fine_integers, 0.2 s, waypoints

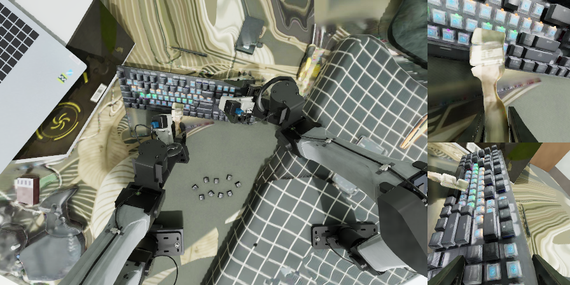R 443 54 82, 43 81 -40, 86 -24 45, 75. L 328 196 59, 61 -25 -76, -6 -96 26, 26. Camera 317 99 605, -3 -1 -100, -3 -100 1
44296,5394,8238,-16850,-17157,-15057,7538,32801,19587,5894,27123,390,9291,2589

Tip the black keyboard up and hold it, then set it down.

44293,5403,8230,-16842,-17160,-15063,6226,32720,17323,6388,26475,-304,9067,0
